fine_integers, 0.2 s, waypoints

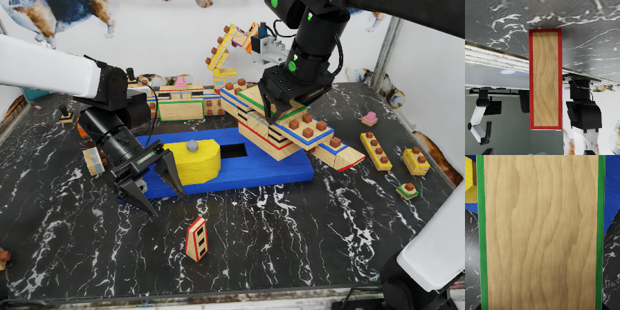R 289 -155 204, 24 15 -96, 53 -85 1, 64. L 173 60 108, -54 -62 -58, 74 -67 2, 56. Camera -158 -35 505, 74 -4 -67, -6 -100 0
28936,-15479,20424,-29188,-8441,-4236,6388,17250,5984,10808,22772,10022,-11672,5626

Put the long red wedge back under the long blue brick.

28205,-16578,20840,-29478,-7890,-4529,2354,16750,5837,11168,22397,10322,-12256,5744
